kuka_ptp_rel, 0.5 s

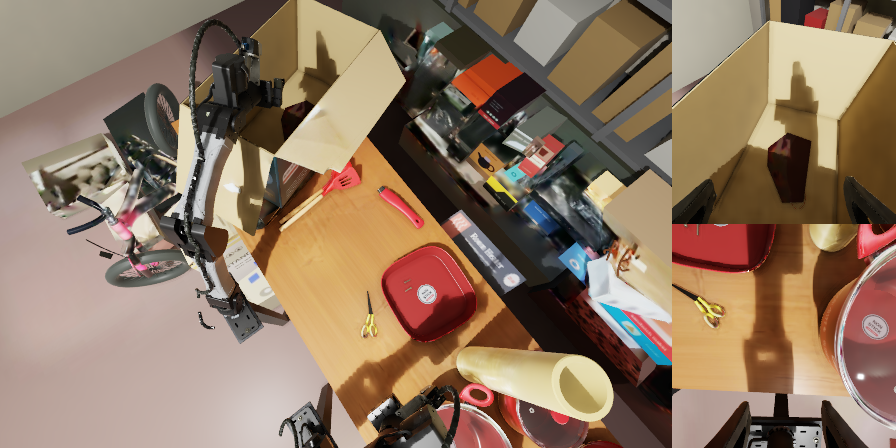R joints 0 67 78 -81 0 -3, 228 -231 234, 33 0 -95, 4 -100 1, 52. L joints 40 111 125 -41 1 0, 423 590 371, 68 57 -45, 64 -76 1, 92. Camera 207 -24 1032, 19 27 -94, 81 -58 0

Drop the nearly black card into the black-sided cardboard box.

R: GRIP(52.0)
L: PTP_REL {A1 -0.04, A2 -8.88, A3 -2.20, A4 -4.60, A5 -0.03, A6 0.00}
L: GRIP(93.2)
